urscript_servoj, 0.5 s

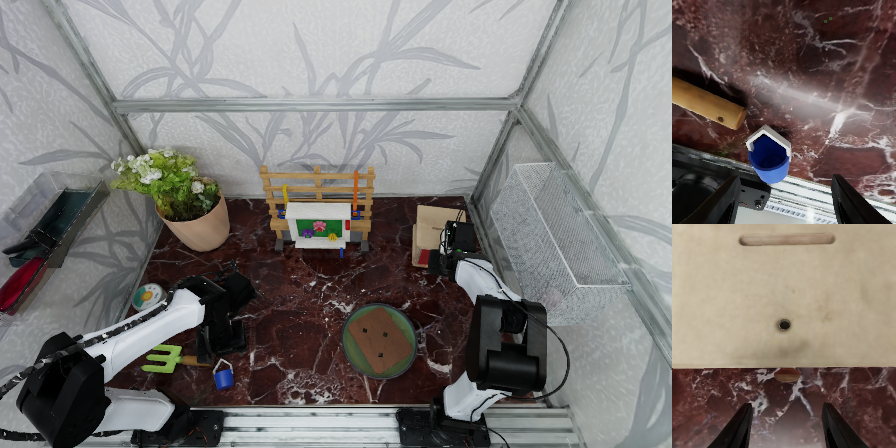R joints -8 93 57 -21 0 1, 398 -364 92, 54 -9 -84, -17 -99 0, 47. L joints -31 80 49 -70 2 -49, 145 210 78, -16 7 -98, 28 -95 -12, 64. Camera -111 -71 898, 63 1 -78, 0 -100 -1
servoj([-0.1331, 1.6261, 0.9900, -0.3705, 0.0039, 0.0168]) # right
rq_move(125) # right
servoj([-0.5429, 1.3922, 0.8614, -1.2198, 0.0291, -0.8523]) # left
rq_move(78) # left

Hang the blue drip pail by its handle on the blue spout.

rq_move(126) # right
servoj([-0.5210, 1.3851, 0.8497, -1.2950, 0.0477, -0.8815]) # left
